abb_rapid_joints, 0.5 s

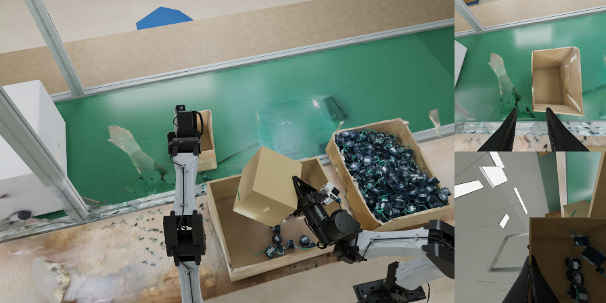R joints 57 82 34 62 41 100, 305 -49 294, 95 25 18, 8 37 -93, 3. L joints -9 124 121 -46 -12 -3, 572 255 218, 68 11 -73, 2 -99 -13, 45. Camera -154 251 1205, 54 -12 -83, -21 -98 0
T_ROB_R: MoveAbsJ [56.6,81.7,33.5,61.9,40.8,100.3], vmax, fine, tool0;
T_ROB_R: g_MoveTo 3.1;
T_ROB_L: MoveAbsJ [-9.2,123.8,121.5,-46.0,-12.2,-3.0], vmax, fine, tool0;
T_ROB_L: g_MoveTo 45.0;

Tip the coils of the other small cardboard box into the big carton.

T_ROB_R: MoveAbsJ [55.1,86.1,29.7,77.3,33.3,113.3], vmax, fine, tool0;
T_ROB_R: g_MoveTo 0.0;
T_ROB_L: g_MoveTo 45.6;
